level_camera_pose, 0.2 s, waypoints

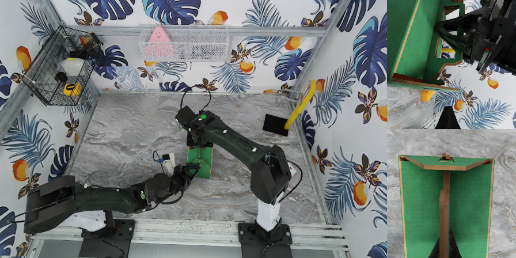R 23 748 437, 5 94 33, 100 -2 -9, 5. L 6 723 311, 76 19 62, 16 -98 11, 0. Camera 903, -1 83 56, 100 1 0
R506687359505594533600498491005 L501681328576519562516402511000

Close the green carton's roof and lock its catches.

R506687359505594533600498491000 L503681338572516567512401511001
